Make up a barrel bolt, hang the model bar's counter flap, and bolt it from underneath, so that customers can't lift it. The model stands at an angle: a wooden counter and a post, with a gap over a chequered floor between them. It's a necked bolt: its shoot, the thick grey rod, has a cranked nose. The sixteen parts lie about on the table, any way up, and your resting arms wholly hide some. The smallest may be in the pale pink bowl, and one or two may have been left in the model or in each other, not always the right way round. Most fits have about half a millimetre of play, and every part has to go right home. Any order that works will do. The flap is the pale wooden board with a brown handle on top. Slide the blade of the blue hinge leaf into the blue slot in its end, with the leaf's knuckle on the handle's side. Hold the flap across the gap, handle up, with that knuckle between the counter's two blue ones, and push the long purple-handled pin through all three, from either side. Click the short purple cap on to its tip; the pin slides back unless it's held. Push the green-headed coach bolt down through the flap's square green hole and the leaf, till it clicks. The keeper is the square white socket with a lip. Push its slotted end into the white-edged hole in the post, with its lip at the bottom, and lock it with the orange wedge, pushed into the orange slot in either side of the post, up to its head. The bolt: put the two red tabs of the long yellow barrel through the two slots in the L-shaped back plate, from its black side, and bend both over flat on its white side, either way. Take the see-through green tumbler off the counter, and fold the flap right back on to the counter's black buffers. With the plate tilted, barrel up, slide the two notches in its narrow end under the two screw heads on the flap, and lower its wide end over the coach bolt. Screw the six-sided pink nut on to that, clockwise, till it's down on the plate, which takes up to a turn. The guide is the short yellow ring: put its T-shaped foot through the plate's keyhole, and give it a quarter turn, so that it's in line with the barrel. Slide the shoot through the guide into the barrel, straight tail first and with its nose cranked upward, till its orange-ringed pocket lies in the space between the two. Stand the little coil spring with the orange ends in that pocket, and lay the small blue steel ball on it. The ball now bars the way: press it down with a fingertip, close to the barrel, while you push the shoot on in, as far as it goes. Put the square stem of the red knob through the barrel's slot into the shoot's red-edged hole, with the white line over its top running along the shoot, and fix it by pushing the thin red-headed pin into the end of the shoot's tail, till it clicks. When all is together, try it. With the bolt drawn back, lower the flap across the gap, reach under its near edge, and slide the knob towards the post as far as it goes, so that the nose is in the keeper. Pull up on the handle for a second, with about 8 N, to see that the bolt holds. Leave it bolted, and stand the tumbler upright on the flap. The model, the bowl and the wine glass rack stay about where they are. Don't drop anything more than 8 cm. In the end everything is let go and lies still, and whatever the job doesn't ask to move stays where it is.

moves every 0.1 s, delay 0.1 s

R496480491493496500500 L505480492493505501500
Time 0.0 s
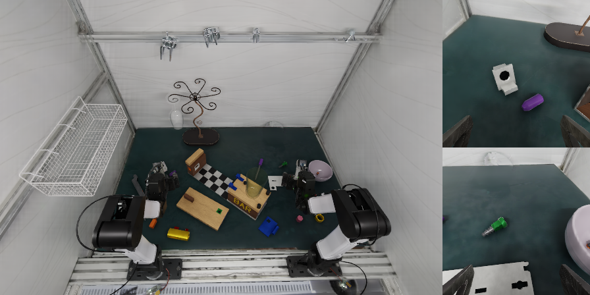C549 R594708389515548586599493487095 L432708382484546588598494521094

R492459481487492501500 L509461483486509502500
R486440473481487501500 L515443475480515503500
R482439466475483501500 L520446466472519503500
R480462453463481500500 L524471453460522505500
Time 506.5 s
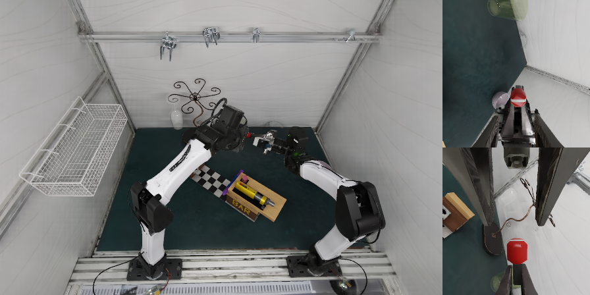C549 R531650398415508552526421555009 L526643389547562563525422557037

R500503500 L510512517
R500502500 L511514519
L511514519
L511511517
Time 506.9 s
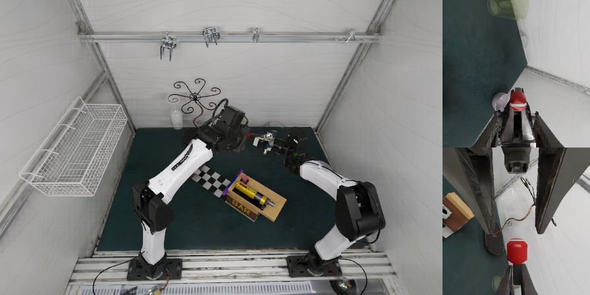C549 R531650398415508552526421556009 L527645390547562563526422557037

L511508516
L511507516
L511508516
L509508514
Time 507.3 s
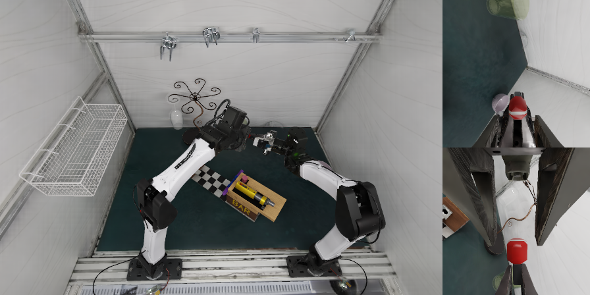C549 R531651398415508552526422556009 L528647392547562563526422557037

L508507512
L507505511
L507505511
L507505511
L507506511
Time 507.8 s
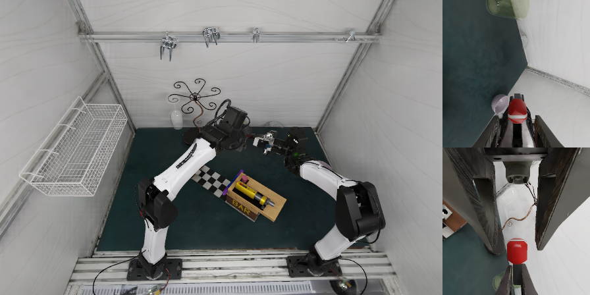C549 R531651398415508552526422556009 L529647393547562563526422557037

L505506509501499500462
L503504506501499501462
L501499503501499500482
L500499503501499500482
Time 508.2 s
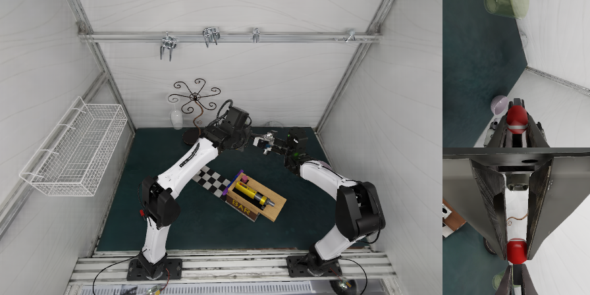C549 R532651399415509553527421556009 L531649395547562563526422557019

L499499502501499500482
L499499502
L499499502
L499499502
L499499502
L499499502
L499499502
hold
L499500502
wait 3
R500501500500500500516 L499500501
R500501500500500500516 L500500500
R512500492499500500513
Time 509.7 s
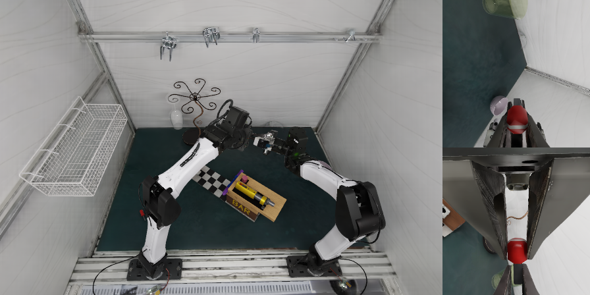C549 R532650399416508553527421555017 L531648396547560565525421556019

R523499485 L501505495497502500490
R528497470493501500507 L502505494496503500490
R527494460487502501507 L502506493496504500490
R517496447477505502500 L501511481497515509490
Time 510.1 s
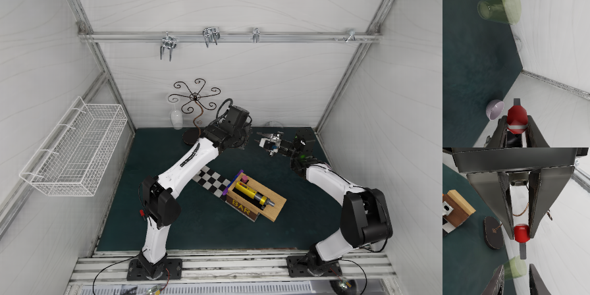C549 R539648395417509555529423556028 L530647397545559567524419554019

R511503439468507502500 L498516470498525518490
R510519436462511501500 L495519460500534525490
R510533436458513499500 L493517454501539529490
R511548438457515496500 L490513451503541530490
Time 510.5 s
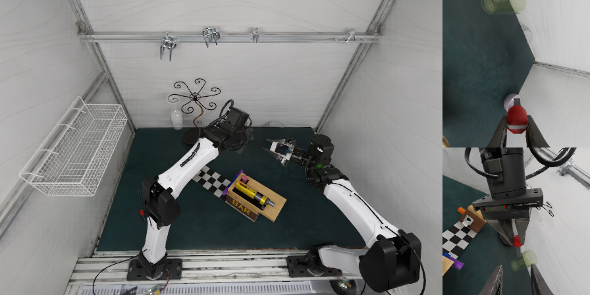C549 R543640375420517557535436568030 L530652392548566557546425547019

R513554440458517493500 L489508449504542530490
R515559441462518491500 L490504449504543529490
R516561441465519489500 L489503448504544529490
R518564444470520487500 L491508447503544530490
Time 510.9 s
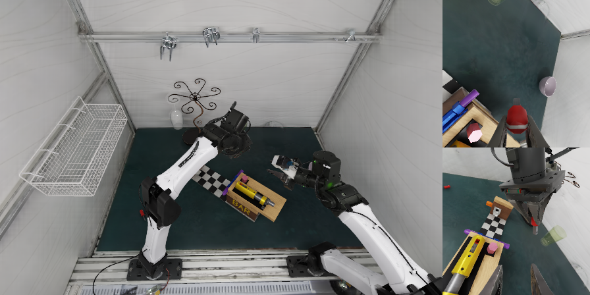C549 R545648355428538558543459581030 L526656381545578544579442522019

R519564448474521486500 L490518448502544532490
R521566453479521486500 L488524449500543534490
R523566458483522486500 L486524450500543534490
R522548477489519488500 L483520453502541533490
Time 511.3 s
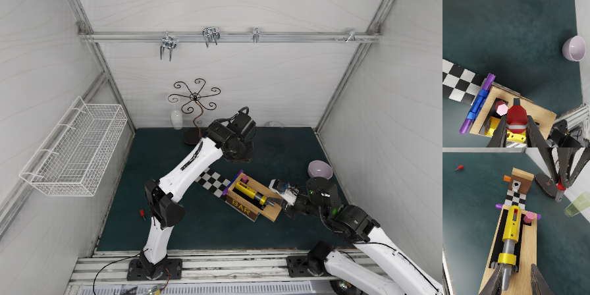C549 R547663335438557554548472583030 L526658369537588530593467483019

R519530495493516491500 L481518454502539532490
R516514508497514494500 L482519463501531526490
R509509506499508496500 L484520473500524521490
R505508504500504497500 L486516483499514514490
